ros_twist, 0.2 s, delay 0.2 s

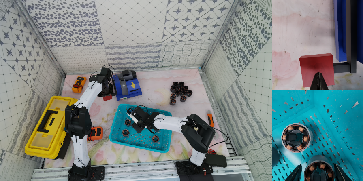R 270 2 36, 31 30 -90, 71 -70 1, 55. L 467 198 115, 29 5 -96, 13 -99 -1, 2. Camera -108 22 995, 56 -2 -83, -6 -100 -1

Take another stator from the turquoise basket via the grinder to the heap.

right_twist: {linear: {x: 0.001, y: 0.002, z: 0.004}, angular: {x: 0.02, y: 0.00, z: 0.01}}
right_gripper: {position: 0.054}
left_twist: {linear: {x: 0.000, y: 0.000, z: 0.000}, angular: {x: 0.00, y: 0.00, z: 0.00}}
left_gripper: {position: 0.002}
